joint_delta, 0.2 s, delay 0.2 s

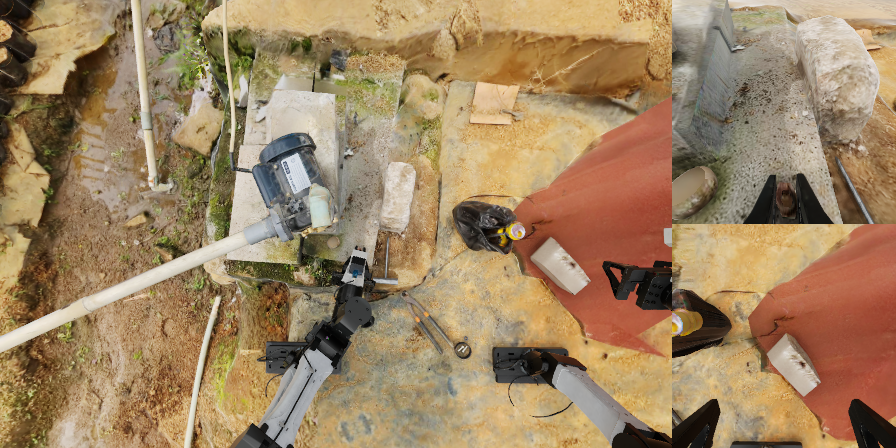R joints -12 77 99 -86 -5 -11, 271 -352 302, 45 0 -89, 1 -100 0, 95. L joints -37 65 17 22 -21 -12, 296 162 117, 89 -22 -41, -23 -97 2, 16. Camera 299 206 945, 8 2 -100, 0 -100 -2

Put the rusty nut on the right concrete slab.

L504500494497508505519
